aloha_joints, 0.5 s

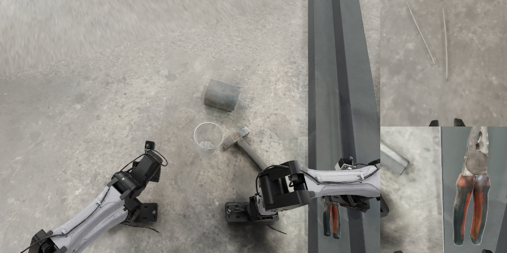R joints -87 78 76 -85 2 -72, 10 -456 193, -2 -5 -100, -26 -96 5, 64. L joints -41 34 18 -41 -19 -26, 175 158 70, 60 -8 -80, -16 -99 -2, 14. Camera -123 17 952, 47 -1 -88, -1 -100 1
[-0.716, 0.593, 0.323, -0.721, -0.324, -0.445, 0.15, -1.527, 1.355, 1.325, -1.477, 0.030, -1.260, 0.70]

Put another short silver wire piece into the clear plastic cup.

[-0.715, 0.588, 0.320, -0.681, -0.332, -0.450, 0.15, -1.527, 1.355, 1.324, -1.477, 0.030, -1.260, 0.70]
